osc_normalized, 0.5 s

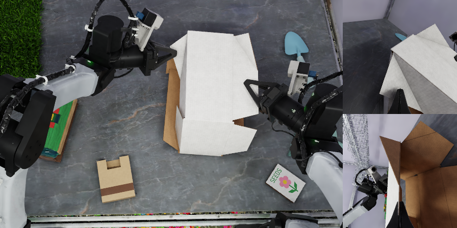R 344 -232 152, 73 62 -28, -2 -38 -92, 2. L 452 -51 110, 26 -93 -27, -79 -36 50, 0. Camera 0 -2 850, 36 -6 -93, -2 -100 5

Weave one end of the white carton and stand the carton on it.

[0.000, 0.002, 0.003, -0.006, -0.006, 0.000, 1.00, -0.027, -0.109, -0.036, 0.002, 0.023, 0.022, 0.99]
